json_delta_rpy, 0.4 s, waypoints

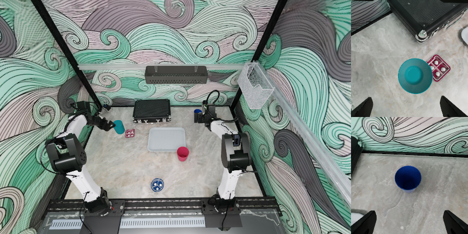R 529 -258 136, 77 7 -63, 8 -100 -1, 93. L 467 371 148, 52 -30 -80, -55 -83 -4, 93. Camera -122 -56 898, 64 -2 -77, -1 -100 1

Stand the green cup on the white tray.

{"right": {"position": {"x": 20.9, "y": 5.8, "z": -7.2}, "rotation": {"roll": -0.6, "pitch": 4.6, "yaw": 0.2}}, "left": {"position": {"x": -10.9, "y": -6.9, "z": -6.4}, "rotation": {"roll": -1.5, "pitch": 4.8, "yaw": -6.4}}}
